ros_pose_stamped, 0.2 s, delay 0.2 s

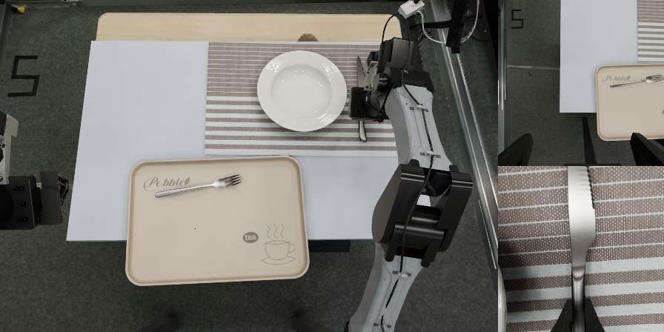R 523 -311 18, 27 -2 -96, -8 -100 0, 13. L 271 275 302, 46 -1 -89, 1 -100 2, 92. Camera 138 -23 832, 29 -2 -96, -1 -100 2
right_pose: {position: {x: 0.5233, y: -0.3109, z: 0.0183}, orientation: {x: 0.990, y: -0.038, z: 0.135, w: 0.006}}
right_gripper: {position: 0.0125}
left_pose: {position: {x: 0.2707, y: 0.2751, z: 0.3019}, orientation: {x: 0.972, y: 0.005, z: 0.237, w: 0.007}}
left_gripper: {position: 0.0922}

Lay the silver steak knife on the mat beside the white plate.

right_pose: {position: {x: 0.5238, y: -0.3110, z: 0.0185}, orientation: {x: 0.991, y: -0.038, z: 0.132, w: 0.005}}
right_gripper: {position: 0.0000}
left_pose: {position: {x: 0.2707, y: 0.2750, z: 0.3020}, orientation: {x: 0.972, y: 0.005, z: 0.237, w: 0.007}}
